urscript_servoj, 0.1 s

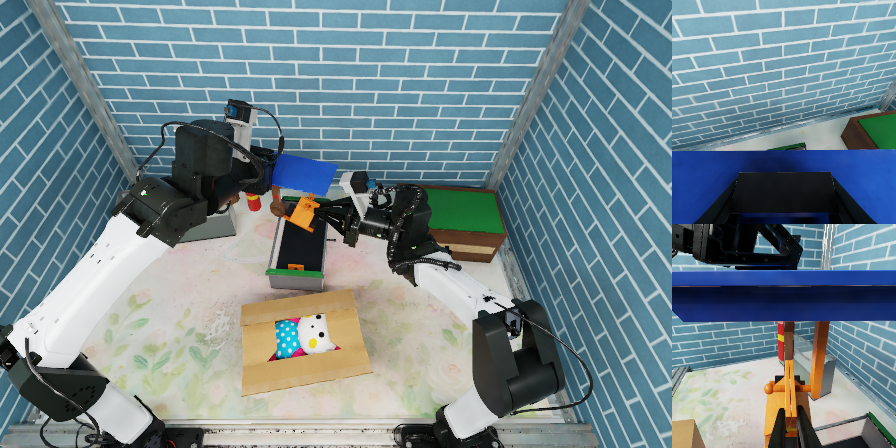R joints 19 89 61 31 -54 2, 366 -33 320, 29 96 2, 96 -28 -1, 6. L joints -36 91 110 -40 -19 -7, 401 81 429, 90 -26 -35, -28 -96 1, 56. Camera -132 -48 875, 64 -2 -77, -1 -100 2
servoj([0.3372, 1.5476, 1.0619, 0.5360, -0.9494, 0.0408]) # right
rq_move(240) # right
servoj([-0.6350, 1.5911, 1.9231, -0.7020, -0.3354, -0.1229]) # left
rq_move(103) # left

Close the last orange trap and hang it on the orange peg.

servoj([0.3369, 1.5490, 1.0629, 0.5360, -0.9529, 0.0408]) # right
rq_move(255) # right
rq_move(216) # left
